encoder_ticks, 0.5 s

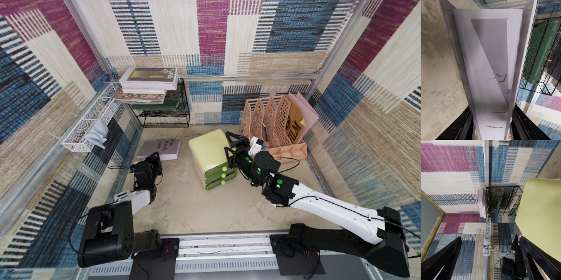R joints 53 72 55 16 24 90, 314 -16 348, 88 48 -2, -2 -1 -100, 93. L joints 8 82 25 41 5 -89, 396 341 130, 95 3 -30, 30 3 95, 46. Camera -43 58 805, 63 -1 -78, -3 -100 -1
2650,2862,2676,2232,2322,3068,93,2136,2980,2328,2514,2110,1033,46

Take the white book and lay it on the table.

2650,2862,2676,2232,2322,3068,94,2145,3175,2277,2792,2122,1040,36
